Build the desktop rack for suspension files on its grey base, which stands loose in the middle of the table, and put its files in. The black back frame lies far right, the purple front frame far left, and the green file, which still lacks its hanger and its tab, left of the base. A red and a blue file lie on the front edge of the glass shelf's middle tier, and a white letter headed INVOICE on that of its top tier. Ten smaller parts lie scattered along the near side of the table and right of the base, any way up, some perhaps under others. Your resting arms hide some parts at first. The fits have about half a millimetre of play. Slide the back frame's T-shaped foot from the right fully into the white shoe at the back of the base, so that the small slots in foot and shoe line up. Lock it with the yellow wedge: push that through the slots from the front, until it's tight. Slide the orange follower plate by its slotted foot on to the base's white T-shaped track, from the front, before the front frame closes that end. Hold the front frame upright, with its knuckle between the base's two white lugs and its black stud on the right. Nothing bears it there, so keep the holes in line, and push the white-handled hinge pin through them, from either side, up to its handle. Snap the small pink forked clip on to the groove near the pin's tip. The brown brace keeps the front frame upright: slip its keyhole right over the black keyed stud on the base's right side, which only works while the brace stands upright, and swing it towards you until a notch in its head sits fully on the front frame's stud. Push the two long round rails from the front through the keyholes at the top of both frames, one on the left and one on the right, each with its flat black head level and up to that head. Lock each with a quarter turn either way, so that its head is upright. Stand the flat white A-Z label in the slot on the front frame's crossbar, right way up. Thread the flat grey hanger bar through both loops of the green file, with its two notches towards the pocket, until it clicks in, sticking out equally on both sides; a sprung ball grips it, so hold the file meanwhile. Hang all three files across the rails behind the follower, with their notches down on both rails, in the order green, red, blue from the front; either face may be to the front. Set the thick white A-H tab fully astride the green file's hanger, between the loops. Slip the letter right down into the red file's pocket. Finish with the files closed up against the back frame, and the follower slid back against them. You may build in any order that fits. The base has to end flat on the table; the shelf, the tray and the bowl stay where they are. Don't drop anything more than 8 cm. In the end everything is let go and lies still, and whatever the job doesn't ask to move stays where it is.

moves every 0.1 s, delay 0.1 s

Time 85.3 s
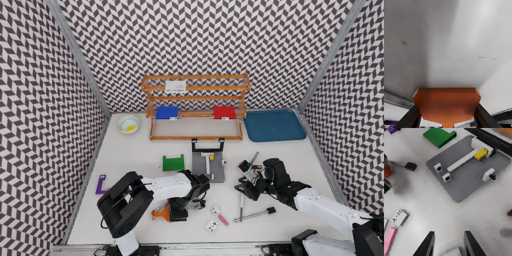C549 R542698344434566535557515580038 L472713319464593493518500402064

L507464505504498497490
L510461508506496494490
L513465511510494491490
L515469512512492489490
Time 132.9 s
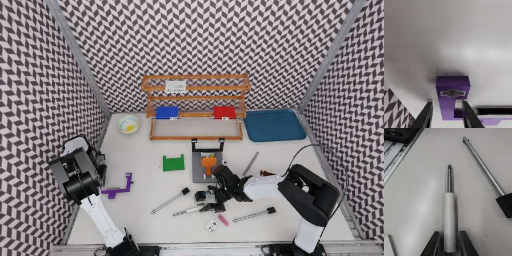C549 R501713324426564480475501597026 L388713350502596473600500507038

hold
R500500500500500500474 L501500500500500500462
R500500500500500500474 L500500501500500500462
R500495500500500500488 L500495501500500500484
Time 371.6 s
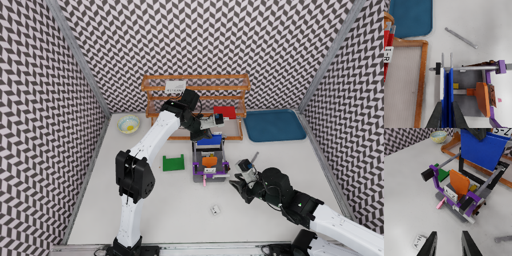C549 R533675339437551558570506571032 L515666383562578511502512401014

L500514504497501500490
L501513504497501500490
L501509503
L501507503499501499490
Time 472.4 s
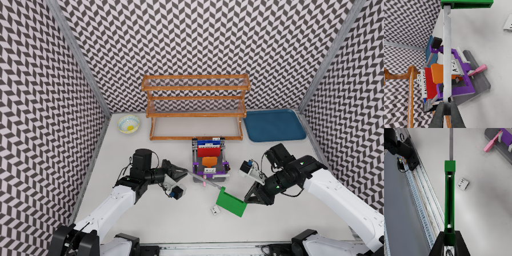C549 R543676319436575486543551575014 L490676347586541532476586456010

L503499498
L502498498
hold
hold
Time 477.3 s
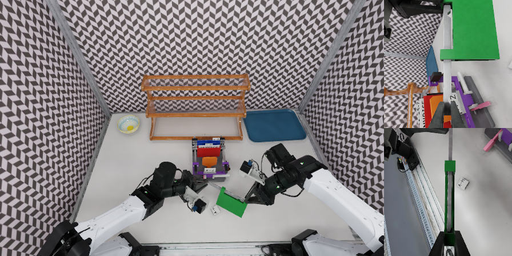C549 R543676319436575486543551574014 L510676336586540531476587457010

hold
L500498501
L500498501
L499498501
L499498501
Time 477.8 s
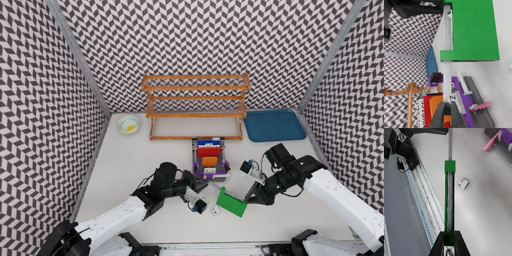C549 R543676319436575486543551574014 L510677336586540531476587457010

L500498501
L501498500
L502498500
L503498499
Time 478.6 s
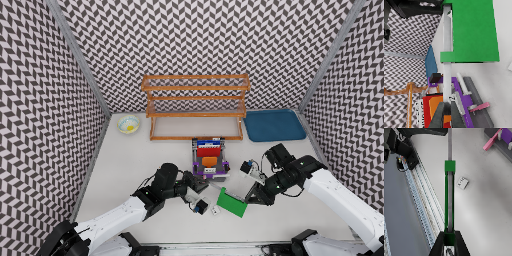C549 R543676319436576485544551574014 L511677335586541532475586456010

L505497499
L504497499
L504496499
L504496499
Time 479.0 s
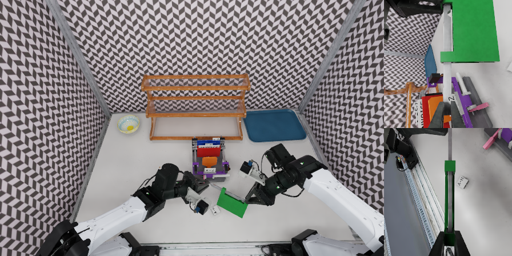C549 R543676319437576485544551574014 L511677335585541533475586455010

L504496499
L504496499
L504496499
L504496499
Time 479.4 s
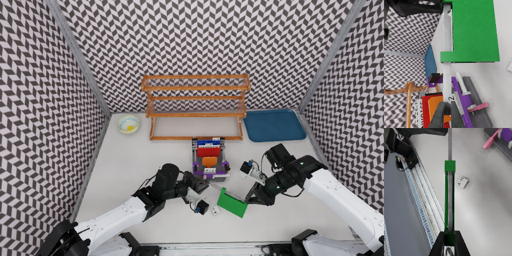C549 R543676319437576485544551574014 L511677335585541533475586455010

L503496499
R498499501 L503496499501502498491
R498499500 L503496499501502498491
L503496499501503498491
L503496499501502498491
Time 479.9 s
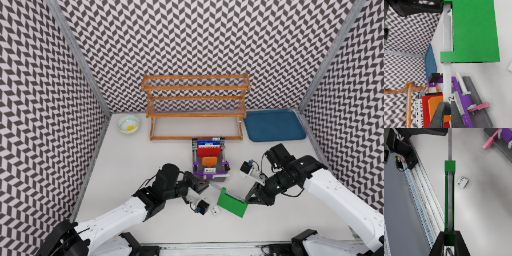C549 R543676319437576486544550574014 L511677335585541533476586455010

L503497499
L502497499
L502497499
R501501499
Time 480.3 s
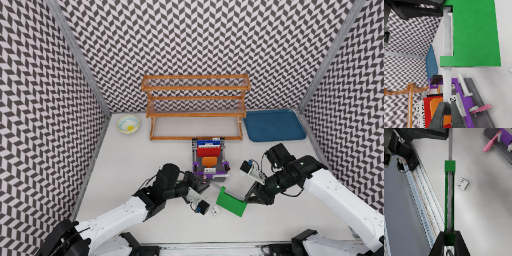C549 R542676319435575486544551574014 L512676335586540533476587457010

R502502498
R502502498
R502502498 L501500499
R502502498 L502500499500499498491
R502502498 L503501498499499498491
R502502498 L503501497499498497491
R502502499 L504501497499498497491
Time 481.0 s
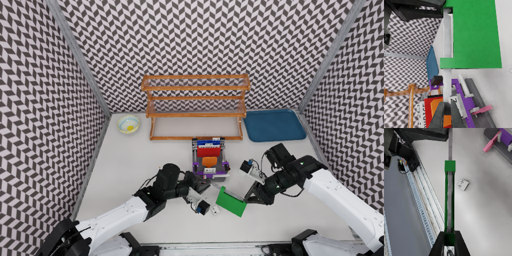C549 R542676319435575486544552574014 L512676335586540532476587457010

L505500497499498497491
L505499498499498497491
L506498498500498497491
L506498497500498497491
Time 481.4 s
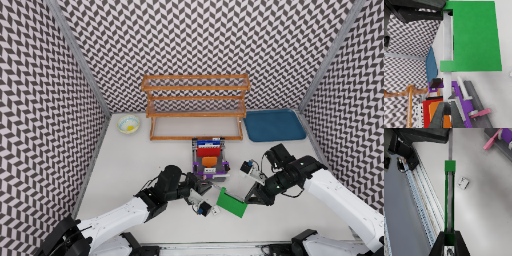C549 R543676319436576486544551574014 L514677334586540532476587456010

L506497497500498497491
L506497498
L505497498501499498491
L505497499
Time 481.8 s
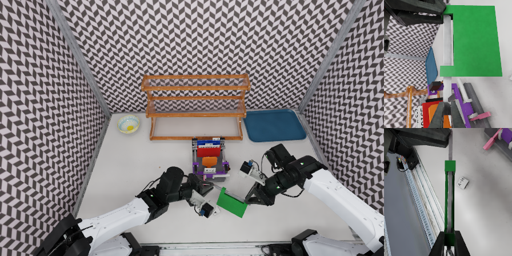C549 R543676319436576486543551574014 L515677333586540532476587456010

L505496499
L506496498501499499491
L506496498501500500491
L504496499
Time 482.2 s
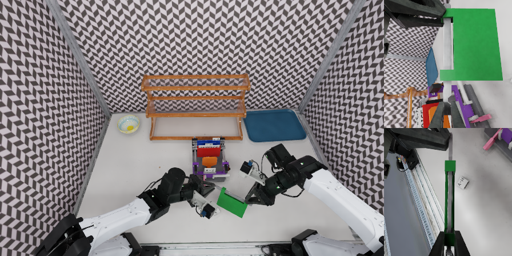C549 R543676319436576486543551574014 L516677332586540533476587457010

L503496500
L502496501
L502497500
L502497500
L502497500
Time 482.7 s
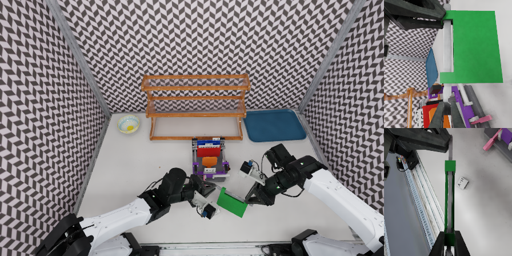C549 R543676319436576486543551575014 L517677332586540532476587457010

L501497501
L501497501
L500498501
L500498501
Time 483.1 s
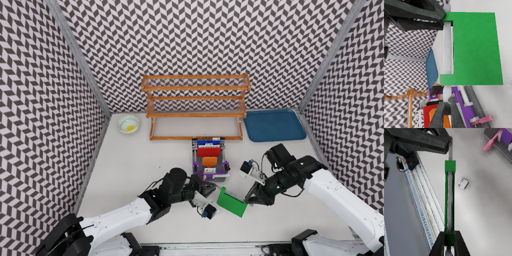C549 R543676319436575486543551575014 L517676332586540532476587457010

L500498501
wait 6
L501499500
L502500499
L502500499
L502500499
L503500499
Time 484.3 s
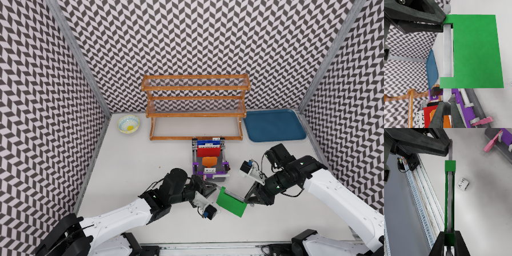C549 R543676319435575486543551574013 L518676332586540532476587457010

L503500499
L502501500
hold
hold
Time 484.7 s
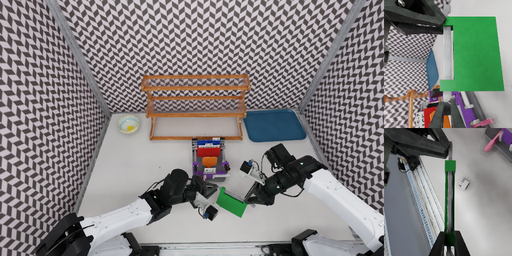C549 R543676319435575485543551574013 L518676331586540532476587457010

hold
hold
hold
hold
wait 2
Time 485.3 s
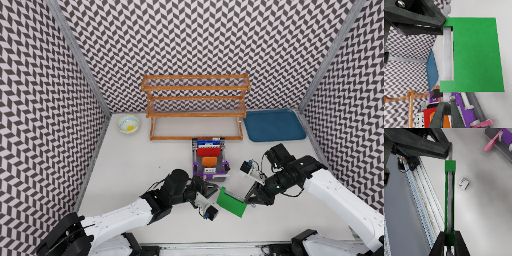C549 R543676319435575486543551574013 L519676331586539532476587457010

L499500501500499500524
L499500501500499500524
L499501501500500501519
L496510499498500504500
L496510499498500504500
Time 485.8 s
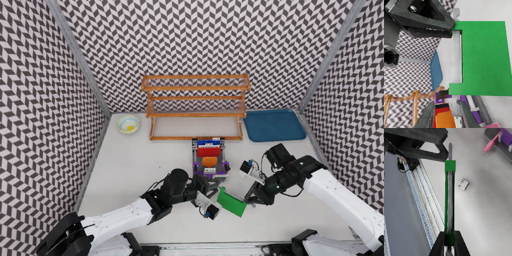C549 R543676319435575486543551575014 L520674331588536533479589459033

L496510498498500504500
L493509497498500504500
L490506496498500504500
L487503494499500503500
L486501495
L486504496
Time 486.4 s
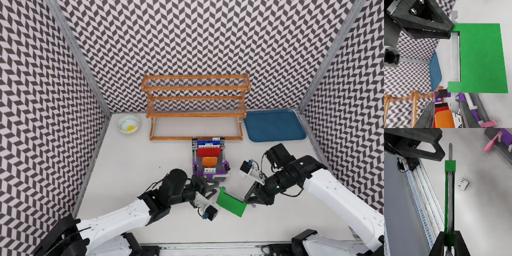C549 R543676319435575486543551575014 L518672330588536532479588459033

L488510496498500504500
L488512496498500504500
L488512496498500504500
L486511495498500504500
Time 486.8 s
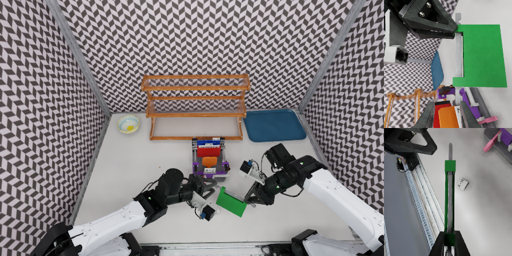C549 R543676319436575486543551575014 L516670330588535532479589459033

L486512495498500504500
L489515495497500505500
L492518496497500505500
L493519496497500505500
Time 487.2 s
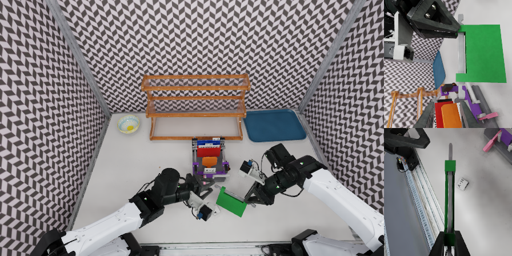C549 R543676319436575486543551575014 L514669329588535532480589460033

L494518497498500504500
L494517497498500504500
L495514498498500504500
L497506499
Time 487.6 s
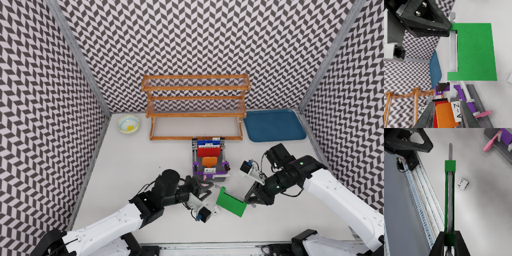C549 R543676319436575486543551575014 L513672329587538532477588458033

L498502500
hold
hold
hold
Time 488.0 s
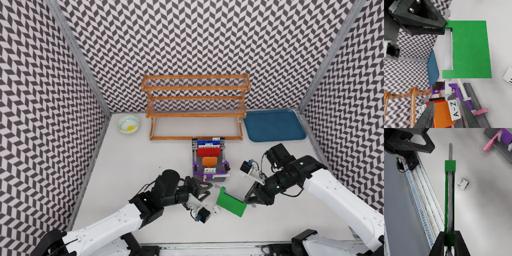C549 R543676319436575486543551575014 L512673328586539531476587458033

hold
R499487514506496499490
R499474529512492498490
R494465542517489497490
R492467545518487496490
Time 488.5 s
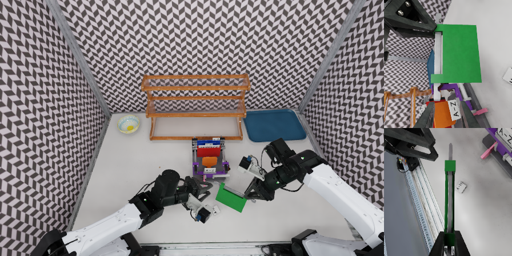C549 R541670324436576489540545580014 L512673328586539531476587458033

R491473542516487494490
R489476541515487493490
R488480538515487493490
R486484535514487494490
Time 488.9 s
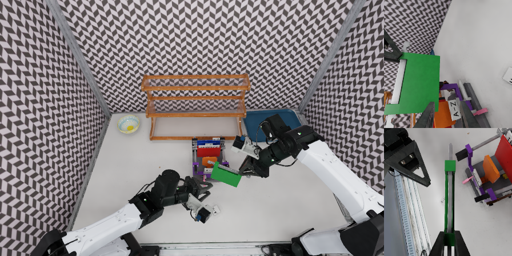C549 R537658340439579497531527591014 L512673328586539531476587458033

R490491525510490494490
R488494527510490494490
R486494530511490494490
R487496527510491495490
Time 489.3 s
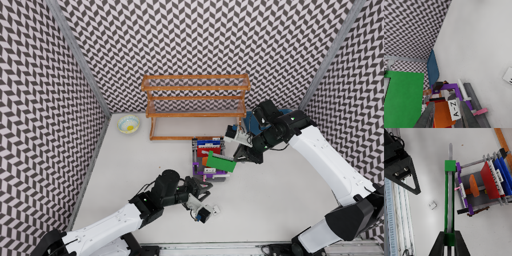C549 R532652349443582502522513597014 L512673328586539531476587458033

R486499530512491495490
R485501532514490495490
R481499538517490496490
R481500539518491498490
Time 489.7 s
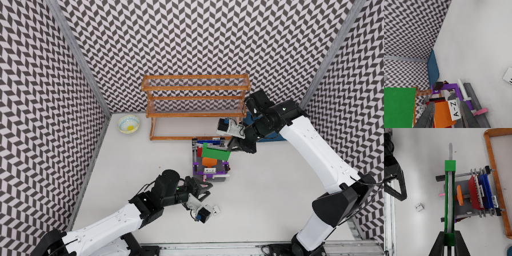C549 R527649359445583508512498599014 L512673328586539531476587458033

R484502533516494499490
R491510523512493497490
R494516515509493495490
R497521511506493493490
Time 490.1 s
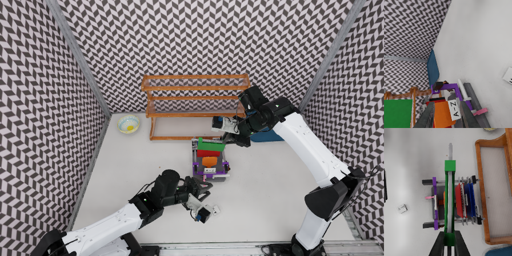C549 R524649365446583515505485599014 L512673328586539531476587458033

R498525508503494493490
R498524507502495494490
R498523508501497496490
R497521510501498497490
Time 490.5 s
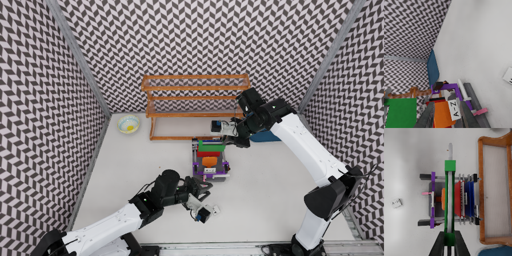C549 R525652365449585515499483598014 L512673328586539531476587458033

R497520511
R497519512
R498519511
R498517510
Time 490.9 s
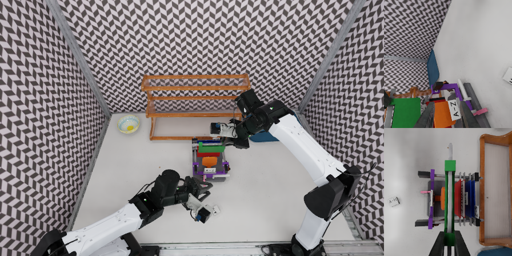C549 R525654366450585515498482598014 L512673328586539531476587458033

R499514510
R499513509
R499512509
R499512509
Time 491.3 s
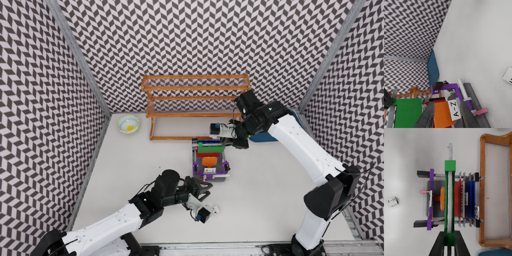C549 R525655366450585515497481598014 L512673328586539531476587458033

R499512508
R499511507
R500507504
R500502502
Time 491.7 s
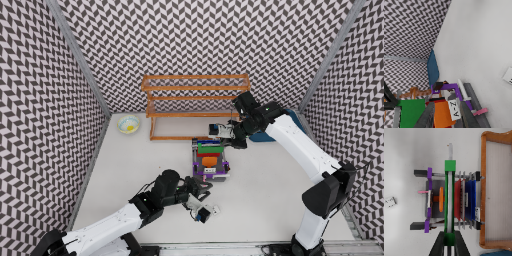C549 R524658368451586514497482598014 L512673328586539531476587458033

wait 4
R500501500
R500503501
R500504502499500501490
R499504502
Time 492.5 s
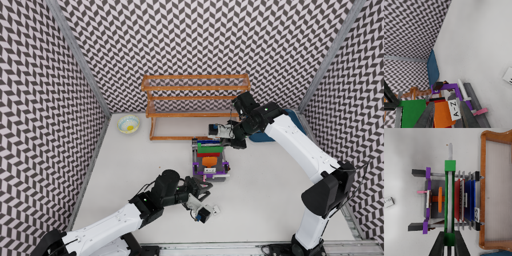C549 R524659368451586514497482598014 L512673328586539531476587458033

R499506503498500501490
R499509504497500501490
R499511504496500501490
R499511503496499501490
